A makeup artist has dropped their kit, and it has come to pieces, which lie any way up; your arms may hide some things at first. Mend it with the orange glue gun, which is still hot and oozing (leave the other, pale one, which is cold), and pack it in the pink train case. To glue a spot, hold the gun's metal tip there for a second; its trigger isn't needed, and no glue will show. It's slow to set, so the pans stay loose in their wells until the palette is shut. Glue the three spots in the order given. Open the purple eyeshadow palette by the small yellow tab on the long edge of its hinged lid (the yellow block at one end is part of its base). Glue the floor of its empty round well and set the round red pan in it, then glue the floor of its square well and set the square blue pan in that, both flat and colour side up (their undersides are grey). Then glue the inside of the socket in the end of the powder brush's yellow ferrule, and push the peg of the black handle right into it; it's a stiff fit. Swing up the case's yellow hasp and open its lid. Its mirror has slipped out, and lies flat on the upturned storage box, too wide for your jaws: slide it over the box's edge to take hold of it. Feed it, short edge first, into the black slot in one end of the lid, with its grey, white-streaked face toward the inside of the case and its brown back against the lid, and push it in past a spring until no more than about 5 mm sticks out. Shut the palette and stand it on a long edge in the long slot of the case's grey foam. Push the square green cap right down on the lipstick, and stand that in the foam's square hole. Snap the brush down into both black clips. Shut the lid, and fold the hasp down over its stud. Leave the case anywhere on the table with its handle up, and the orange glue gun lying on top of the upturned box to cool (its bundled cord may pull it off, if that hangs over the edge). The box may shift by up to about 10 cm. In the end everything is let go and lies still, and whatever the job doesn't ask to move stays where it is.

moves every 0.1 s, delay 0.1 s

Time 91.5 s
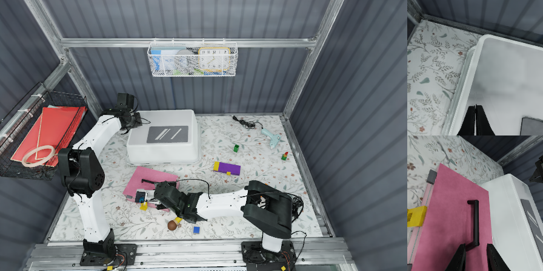C550 R452686340436547561520434572023 L413675418482578560596500528000

R497504504
R493507508
R489509511
R487507512
R488503510
R489500508
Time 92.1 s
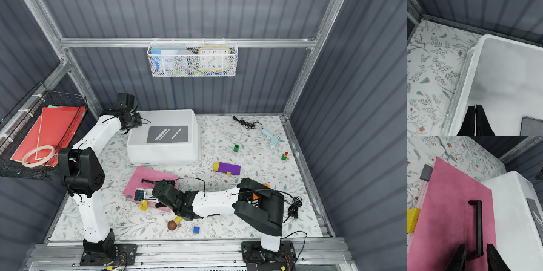C550 R449690343437548561520434572023 L413675418482578560596500528000

R491500507
R491500506
R492501506
R492501505
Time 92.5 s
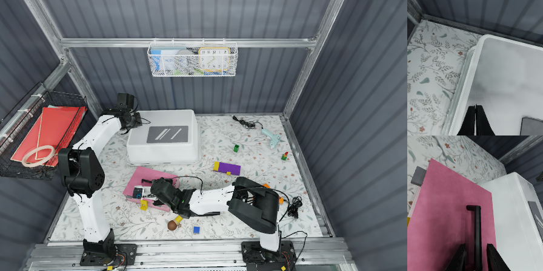C550 R447691345437548561520434572023 L413675418482578560596500528000

R493502505
R493501505
R493502505
R493501505
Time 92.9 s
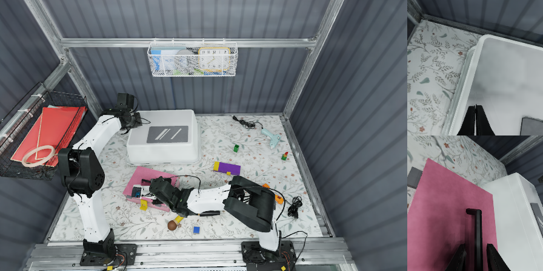C550 R445692347437548561520434572023 L413675418482578560596500528000

R493501505
R493501505
R495500503
R497499502
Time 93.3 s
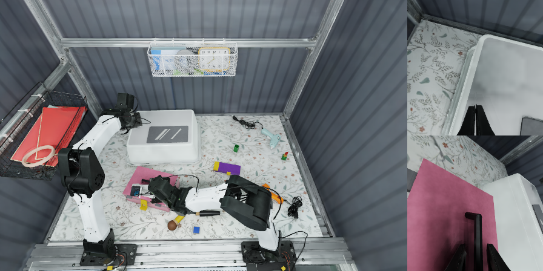C550 R444693348437547561520434572023 L413675418482578560596500528000

R498499501
R498499500
R498499501
R498499500
R498499500
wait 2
